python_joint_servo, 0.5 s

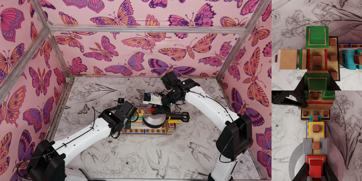R joints 29 106 98 -63 -27 -54, 323 -29 189, 1 54 -84, 100 -1 1, 30. L joints -41 80 59 -43 -21 -35, 288 137 140, 54 1 -84, -1 -100 -1, 31. Camera -116 71 879, 64 -1 -77, 0 -100 1
right.servo_j([0.512, 1.856, 1.717, -1.101, -0.472, -0.949])
right.gripper.move(0.030)
left.servo_j([-0.711, 1.397, 1.032, -0.743, -0.373, -0.608])
left.gripper.move(0.031)

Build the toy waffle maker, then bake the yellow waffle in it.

right.servo_j([0.518, 1.870, 1.726, -1.127, -0.455, -0.947])
right.gripper.move(0.016)
left.gripper.move(0.017)
